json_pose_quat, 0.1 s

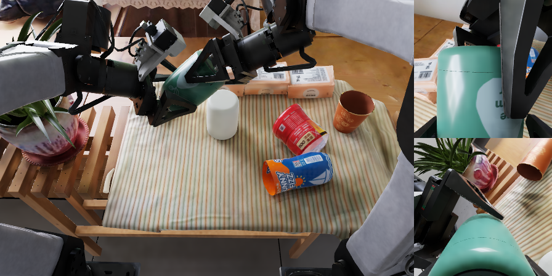R 321 20 195, -5 86 -51, 64 -36 -68, 79. L 307 55 176, 29 -83 -48, -94 -33 1, 91. Camera -82 -7 562, 59 3 -81, 3 -100 -2
{"right": {"position": [0.321, 0.020, 0.195], "rotation": [0.474, -0.812, -0.305, -0.150], "gripper": 0.079}, "left": {"position": [0.307, 0.055, 0.176], "rotation": [0.300, 0.703, -0.494, 0.415], "gripper": 0.091}}

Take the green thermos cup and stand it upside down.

{"right": {"position": [0.318, 0.022, 0.201], "rotation": [0.495, -0.802, -0.300, -0.144], "gripper": 0.073}, "left": {"gripper": 0.092}}
